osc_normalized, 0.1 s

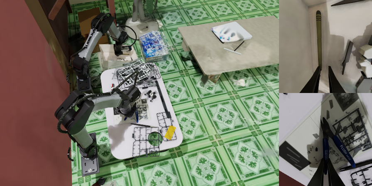R 239 -84 282, 12 12 -99, 74 -67 1, 11. L 265 604 69, -12 29 -95, -1 -96 -29, 22. Camera 199 -537 1223, 12 52 -85, 98 -22 0

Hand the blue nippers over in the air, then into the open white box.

[0.000, 0.004, 0.088, 0.040, 0.017, -0.031, 0.88, 0.017, -0.057, 0.133, -0.012, -0.014, -0.003, 0.53]
